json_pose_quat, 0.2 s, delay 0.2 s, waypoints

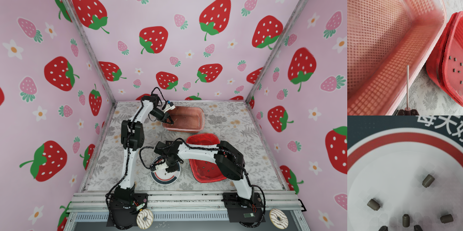R 165 97 27, -4 20 -98, 95 32 2, 22. L 435 73 120, -15 -75 -65, -61 -44 65, 4. Camera -124 63 878, 63 0 -77, -1 -100 0
{"right": {"position": [0.165, 0.097, 0.027], "rotation": [0.078, -0.580, -0.808, -0.070], "gripper": 0.022}, "left": {"position": [0.435, 0.073, 0.120], "rotation": [0.414, 0.847, -0.327, 0.070], "gripper": 0.004}}

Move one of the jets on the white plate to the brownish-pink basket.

{"right": {"position": [0.166, 0.096, 0.025], "rotation": [0.074, -0.578, -0.810, -0.068]}, "left": {"position": [0.434, 0.073, 0.120], "rotation": [0.413, 0.846, -0.331, 0.070], "gripper": 0.000}}
